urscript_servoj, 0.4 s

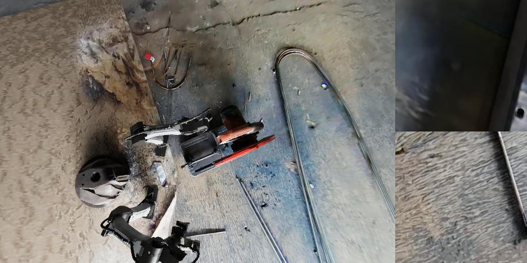R joints -12 77 99 -85 -7 -11, 274 -249 306, 47 2 -88, 1 -100 -2, 93. L joints 21 73 54 -44 -12 -24, 270 351 133, 33 35 -87, 74 -67 1, 24. Camera 273 96 1194, -3 20 -98, 99 16 0
servoj([-0.2068, 1.3448, 1.7225, -1.4782, -0.1157, -0.1855]) # right
rq_move(0) # right
servoj([0.3647, 1.2755, 0.9418, -0.7699, -0.2138, -0.4183]) # left
rq_move(189) # left

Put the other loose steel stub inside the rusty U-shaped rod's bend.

servoj([0.8322, 1.2825, 0.9353, -0.7786, -0.1550, -0.3144]) # left
rq_move(255) # left
